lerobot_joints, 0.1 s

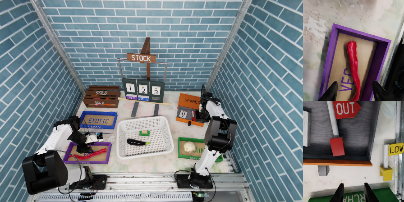R joints -15 107 83 -58 4 -4, 362 -410 93, 10 -9 -99, -18 -98 7, 31. L joints 16 76 50 -73 15 91, 170 307 98, -7 -29 -95, -96 -25 15, 55. Camera -126 -51 893, 64 -1 -76, -1 -100 1
{"right_j1.pos": -14.7, "right_j2.pos": 107.0, "right_j3.pos": 82.8, "right_j4.pos": -58.4, "right_j5.pos": 3.8, "right_j6.pos": -4.3, "right_grip.pos": 34, "left_j1.pos": 16.4, "left_j2.pos": 75.6, "left_j3.pos": 49.6, "left_j4.pos": -73.1, "left_j5.pos": 15.3, "left_j6.pos": 91.4, "left_grip.pos": 59}

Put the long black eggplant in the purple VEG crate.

{"right_j1.pos": -19.4, "right_j2.pos": 109.7, "right_j3.pos": 86.8, "right_j4.pos": -62.4, "right_j5.pos": 6.3, "right_j6.pos": -14.8, "right_grip.pos": 33, "left_j1.pos": 5.1, "left_j2.pos": 75.5, "left_j3.pos": 55.5, "left_j4.pos": -77.7, "left_j5.pos": 13.6, "left_j6.pos": 83.9, "left_grip.pos": 59}
